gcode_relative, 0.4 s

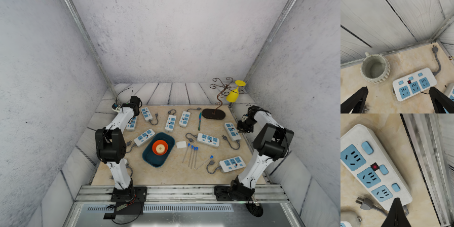R 388 -489 70, 9 -3 -100, -43 -90 -1, 0. L 449 415 181, 29 71 -65, 94 -32 7, 95. Camera -55 60 801, 66 0 -75, -1 -100 0

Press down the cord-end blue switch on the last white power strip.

T1 G91 G1 X5.6 Y0.8 Z-10.9 A0.9 B-0.1 C0.2 S0.0
T2 G91 G1 X0.0 Y0.0 Z0.0 A0.0 B0.0 C0.0 S95.2
